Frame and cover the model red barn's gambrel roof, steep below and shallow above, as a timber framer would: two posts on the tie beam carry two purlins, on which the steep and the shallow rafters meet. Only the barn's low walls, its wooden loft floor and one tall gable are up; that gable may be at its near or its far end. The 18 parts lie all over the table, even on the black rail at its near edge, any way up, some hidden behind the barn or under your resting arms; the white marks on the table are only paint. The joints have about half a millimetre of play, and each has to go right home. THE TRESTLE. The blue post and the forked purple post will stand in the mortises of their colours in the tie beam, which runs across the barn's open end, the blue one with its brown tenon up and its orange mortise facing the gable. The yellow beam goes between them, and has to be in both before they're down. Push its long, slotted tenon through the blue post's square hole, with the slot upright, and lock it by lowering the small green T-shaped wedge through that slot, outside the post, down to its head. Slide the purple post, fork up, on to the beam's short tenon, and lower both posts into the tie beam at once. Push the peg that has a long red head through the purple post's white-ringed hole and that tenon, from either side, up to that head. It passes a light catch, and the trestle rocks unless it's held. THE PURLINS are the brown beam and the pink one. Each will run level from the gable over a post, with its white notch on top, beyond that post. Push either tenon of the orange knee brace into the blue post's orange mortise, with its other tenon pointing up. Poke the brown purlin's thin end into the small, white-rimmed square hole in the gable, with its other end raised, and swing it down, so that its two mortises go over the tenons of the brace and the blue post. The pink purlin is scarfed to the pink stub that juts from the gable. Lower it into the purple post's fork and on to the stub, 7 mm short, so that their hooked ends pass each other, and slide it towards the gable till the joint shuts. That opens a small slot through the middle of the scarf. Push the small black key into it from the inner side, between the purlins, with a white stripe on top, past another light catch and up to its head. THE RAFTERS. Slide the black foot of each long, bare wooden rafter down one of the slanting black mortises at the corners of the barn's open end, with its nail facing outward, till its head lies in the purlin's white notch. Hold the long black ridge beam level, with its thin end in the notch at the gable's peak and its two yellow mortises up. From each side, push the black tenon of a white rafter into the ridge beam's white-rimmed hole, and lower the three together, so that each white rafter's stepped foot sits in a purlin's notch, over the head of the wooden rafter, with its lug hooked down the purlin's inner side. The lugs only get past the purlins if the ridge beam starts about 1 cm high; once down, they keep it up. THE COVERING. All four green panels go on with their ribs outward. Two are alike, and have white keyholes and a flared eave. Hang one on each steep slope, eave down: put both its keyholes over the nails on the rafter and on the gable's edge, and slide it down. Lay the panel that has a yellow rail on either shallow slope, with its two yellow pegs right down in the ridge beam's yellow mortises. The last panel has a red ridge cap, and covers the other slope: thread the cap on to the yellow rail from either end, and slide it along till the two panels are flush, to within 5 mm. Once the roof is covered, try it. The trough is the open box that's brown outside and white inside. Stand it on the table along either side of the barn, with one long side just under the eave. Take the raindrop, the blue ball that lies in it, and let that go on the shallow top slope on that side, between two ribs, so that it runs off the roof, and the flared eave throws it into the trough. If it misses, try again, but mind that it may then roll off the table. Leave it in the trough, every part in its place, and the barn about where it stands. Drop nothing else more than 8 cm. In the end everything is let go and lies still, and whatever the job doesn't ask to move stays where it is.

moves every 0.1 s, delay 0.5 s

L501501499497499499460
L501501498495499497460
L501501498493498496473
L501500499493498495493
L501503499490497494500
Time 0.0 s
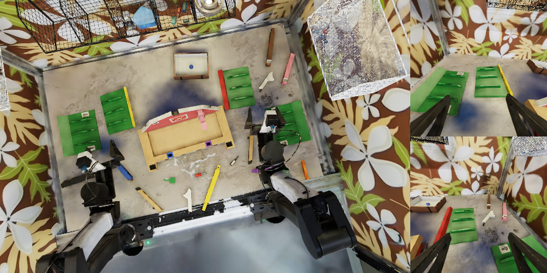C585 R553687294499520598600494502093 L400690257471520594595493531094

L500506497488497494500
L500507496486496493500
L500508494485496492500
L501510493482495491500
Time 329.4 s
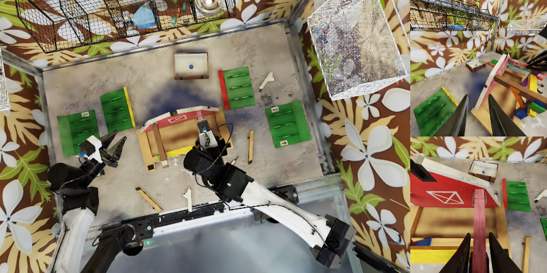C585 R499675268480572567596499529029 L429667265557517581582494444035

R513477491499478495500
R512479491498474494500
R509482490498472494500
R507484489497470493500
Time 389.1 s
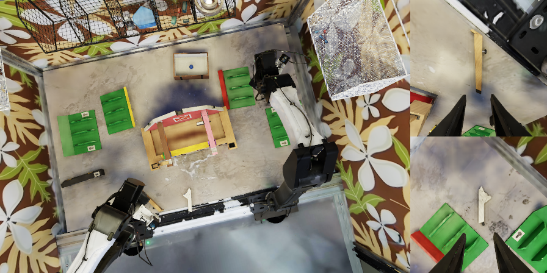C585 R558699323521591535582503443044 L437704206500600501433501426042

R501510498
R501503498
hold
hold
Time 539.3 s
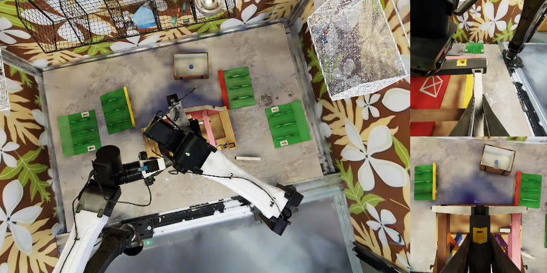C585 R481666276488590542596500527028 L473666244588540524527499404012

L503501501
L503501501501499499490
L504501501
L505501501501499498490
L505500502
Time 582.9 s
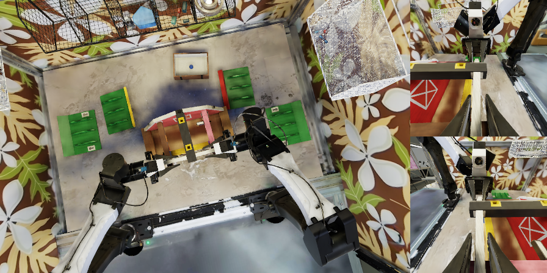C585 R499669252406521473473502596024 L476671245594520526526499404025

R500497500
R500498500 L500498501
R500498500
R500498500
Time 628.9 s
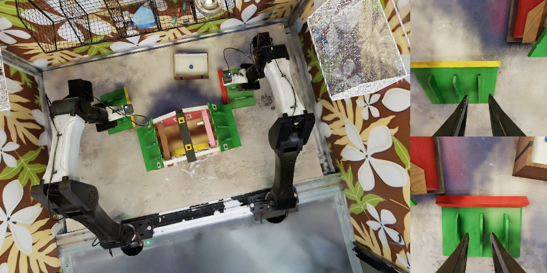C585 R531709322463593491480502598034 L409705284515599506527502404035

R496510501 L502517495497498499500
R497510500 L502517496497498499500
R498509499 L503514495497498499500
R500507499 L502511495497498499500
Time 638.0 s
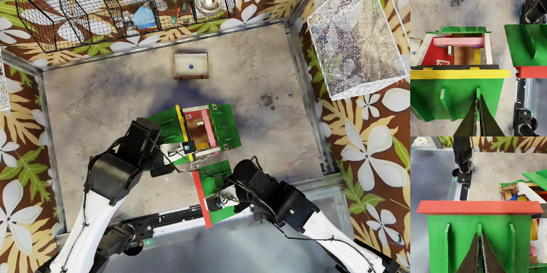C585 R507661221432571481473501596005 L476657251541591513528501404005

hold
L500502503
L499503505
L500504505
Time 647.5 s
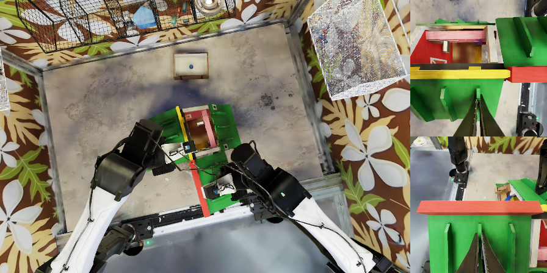C585 R505662228432570479471501596005 L475664251540591513528501404005

R498498504
R498498504
R499498504
R498498503
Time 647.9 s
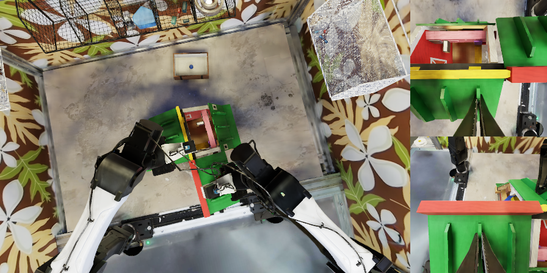C585 R505662228432570479471501596005 L475664251540591513528501404005

R498498503
R498498503
R500500500500500500497
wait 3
R500501498
R500501496502501501497
R500501496
R501500497
R502503497
R502504497
R503505497
R503505498
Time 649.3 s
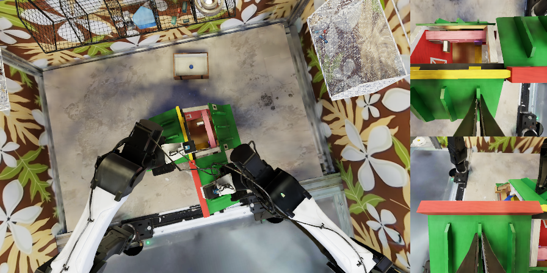C585 R505662228432571480472500596005 L475664252540591513528501404005

R503505498
R502505498
R503505498
R503505498
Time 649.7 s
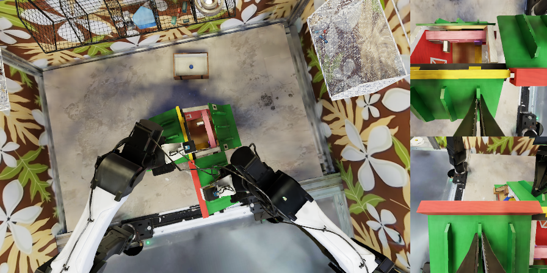C585 R504661228431570481473499596005 L475664252540591513528501404005

R502505498
R502504498
R502504497
R502503497
R502503497
R502503497
R502503497
R502503497
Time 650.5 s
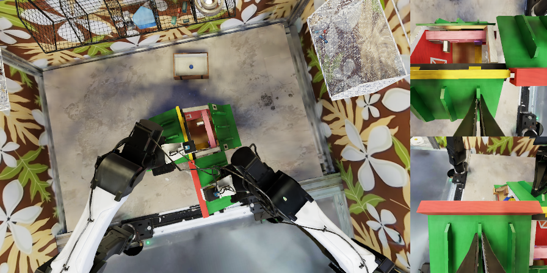C585 R504661228431570482472497596005 L475664252540591513528501404005

R502502498
R502502498
R502502498
R502502498
R502502498
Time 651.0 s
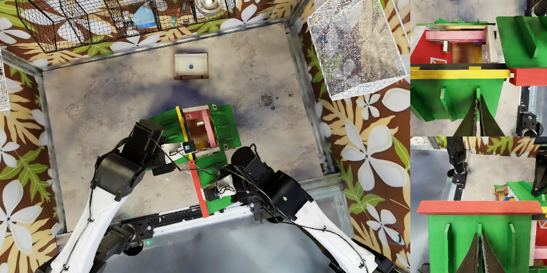C585 R504662228431570482472497596005 L475664251540591513528501404005

R502501498
R501501498
R500501498
R500500498
R500499498
R500499498
R500499498
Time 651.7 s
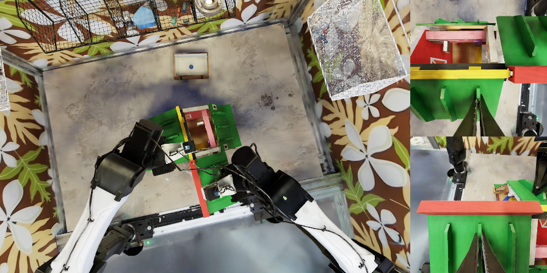C585 R505662228431570482473498596005 L475664251540591513528501404005

hold
hold
R499498499
R498498499
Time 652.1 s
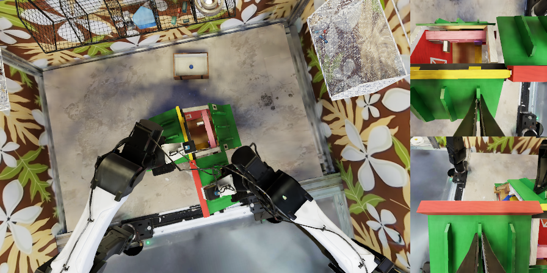C585 R505662228432570481473499596005 L475664251540591513528501404005

R498498499
R498498499
R499498499
R499498500
R499498500
R499498500
R499498500
R499498501
R499498501
R499498501
R499498501
R499498501
R499498501
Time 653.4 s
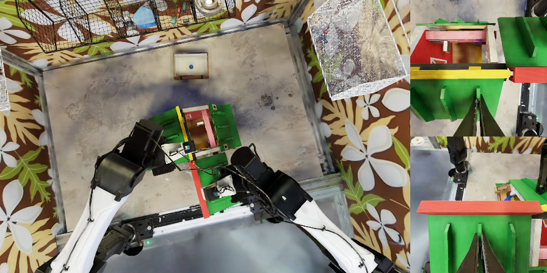C585 R505662227432571481473500596005 L475664251540591513528501404005

R499498501
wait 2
R500498501
R500498502
R500498502
R500499502
R500501502
R500501503
R500501504
R500501504
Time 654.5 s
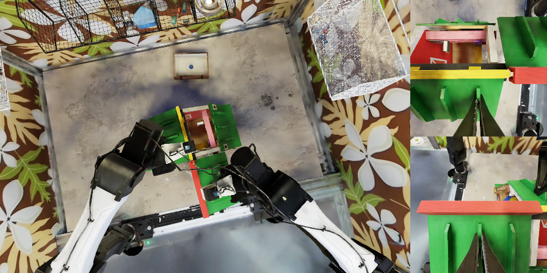C585 R504662227431570481473499596005 L475664251540591513528501404005

R499502504
R499503504498500499497
R499503505
R499503506
R499503506
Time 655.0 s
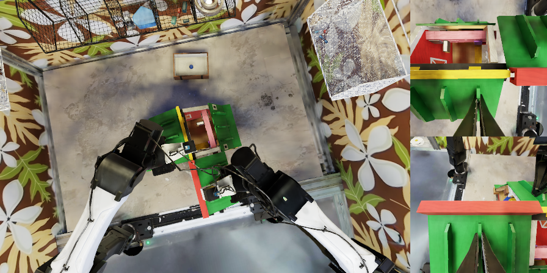C585 R504661228431570482473498596005 L475664251540591513528501404005

R499503506
R499503506
R499503506
R499503506
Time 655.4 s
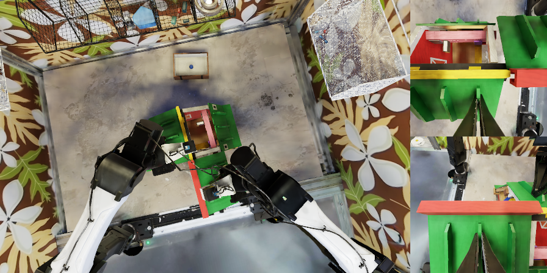C585 R504661228431570481472499596005 L475664251540591513528501404005

R499502506
R500500500500500500497
hold
hold
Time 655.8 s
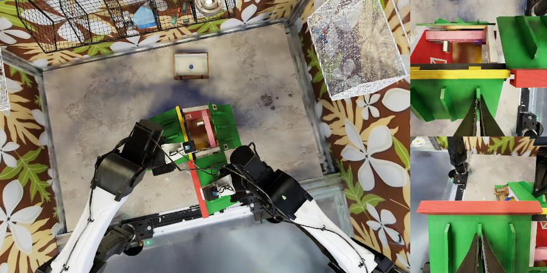C585 R504661228431570480472499596005 L475664251540591513528501404005

hold
R501501498
R501503496502502499497
R502503497502502499497
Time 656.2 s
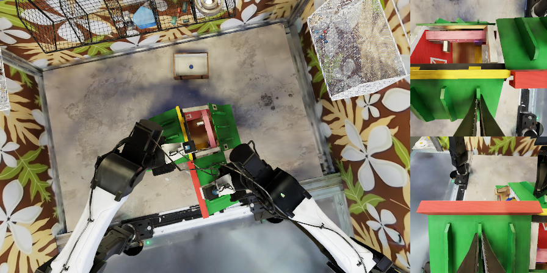C585 R504661228431569478471501596005 L475664252540591513528501404005

R504505499502502500497
R504506499
R504506499
R504506499
R503506499
R503506499
R503506499
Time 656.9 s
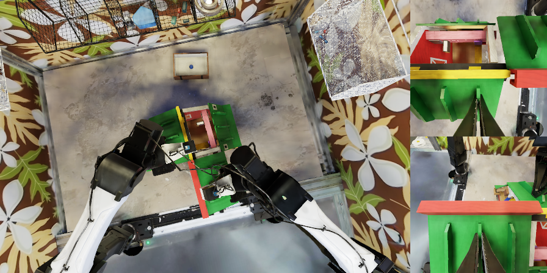C585 R504661228431570481472499596005 L475664251540591513528501404005

R503506499
R503506499
R503505499
R503504499
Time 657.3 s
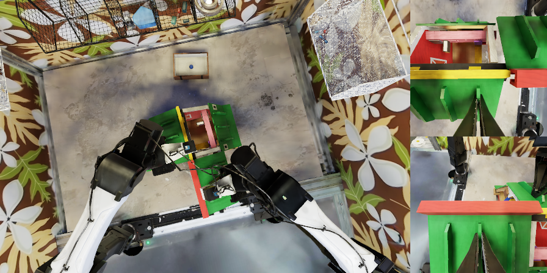C585 R504661228431570481472499596005 L475664251540591513528501404005

R502502499
R501502499
R500501498
R500500497
R501500497
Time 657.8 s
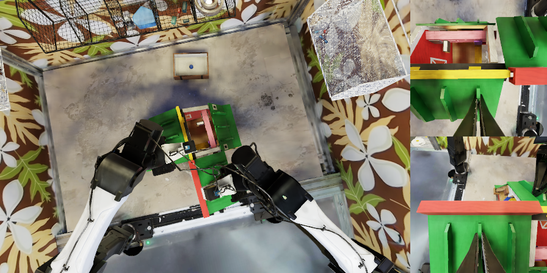C585 R505662228431569481472498596005 L475664251540591513528501404005

R501500496
R501500496
R501500497
R501500497
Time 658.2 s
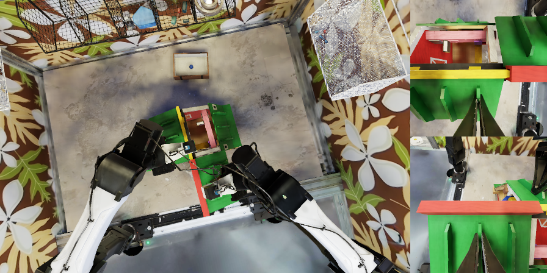C585 R505662228431570482473498596005 L475664251540591513528501404005

R501500497
R501500497
R501500498
R501500498
R501500498
R501500498
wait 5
R500500501
R500499502499500499497
R499499502
R497498504
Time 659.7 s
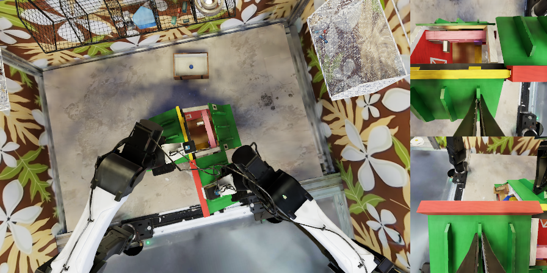C585 R505662228431570481473499596005 L475664251540591513528501404005

R495497507
R494497508
R493497510
R493497512502499502497
R500500500500500500497
R500500500
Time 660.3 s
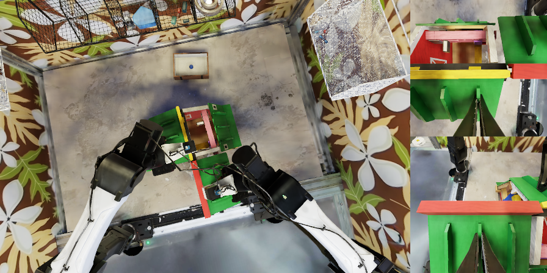C585 R506663227432571480473501596005 L475664251540591513528501404005

hold
R499500502
R498500503
R498500503
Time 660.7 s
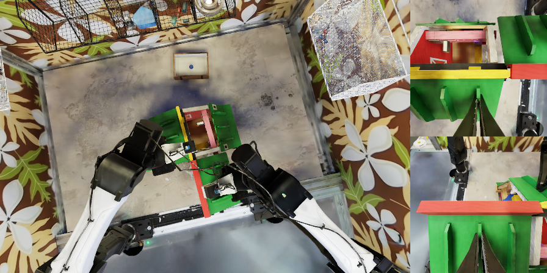C585 R506662228432571479473503596005 L475664251540591513528501404005

R497502502505499503497
R496504501508498505497
R495502501507498504497
R493498502506498504497
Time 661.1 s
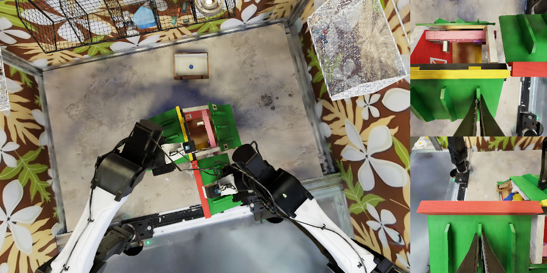C585 R506663227433571478474505596005 L475664251540591513528501404005

R490495505505499503497
R491495506505499503497
R492495507505499503497
R492495509505500503497
R492495509505500503497
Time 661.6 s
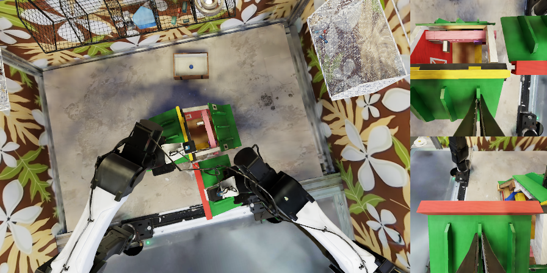C585 R507664226432570479473503596005 L475664251540591513528501404005

R492495510505499503497
R492495510505499503497
R492495510505499503497
R492494510505499503497
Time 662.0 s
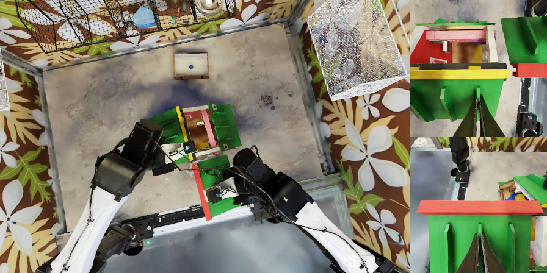C585 R507664225432570479473502596005 L475664251540591513528501404005

R492493510505499504497
R492493510505499504497
R492492510505499504497
R492492510505499504497
R493493509505499504497
R495494506504499503497
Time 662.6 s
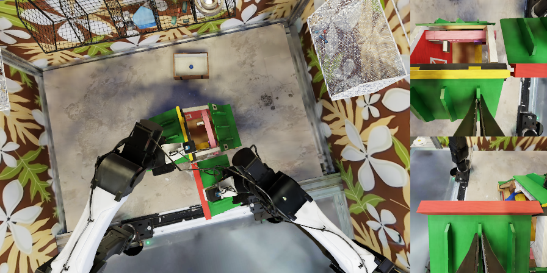C585 R506664226433571479473503596005 L475664251540591513528501404005

R496495505503499503497
R496495504503500502497
R496495504503500502497
R500500500500500500497
